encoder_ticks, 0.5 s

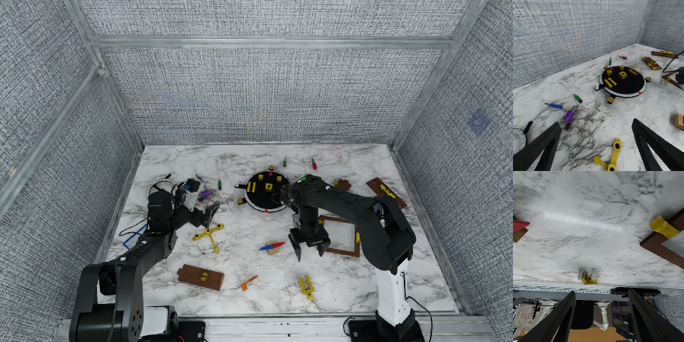R joints 36 118 88 -85 -11 22, 210 -108 64, -44 -9 -89, 21 -98 -1, 69. L joints 2 79 30 23 34 16, 368 223 140, 76 -53 -36, -57 -82 -1, 95. Camera -119 60 885, 63 0 -78, -1 -100 0
2463,3390,3050,1085,1921,2295,69,2075,2947,2384,2311,2435,2230,95

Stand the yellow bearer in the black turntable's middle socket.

2525,3323,2959,1135,1899,2343,68,2075,2947,2384,2311,2435,2230,95
